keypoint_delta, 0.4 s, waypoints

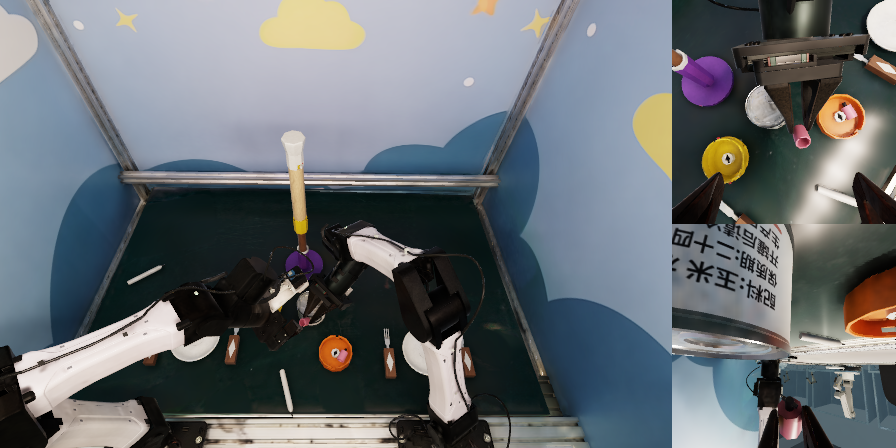R -43 782 365, -59 64 -50, 70 9 -71, 16. L -96 712 341, 45 81 37, 58 5 -81, 98. Camera 885, 2 77 64, 100 -2 0

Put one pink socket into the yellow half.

R508479499484487512471484512 L513498501500504496495500504
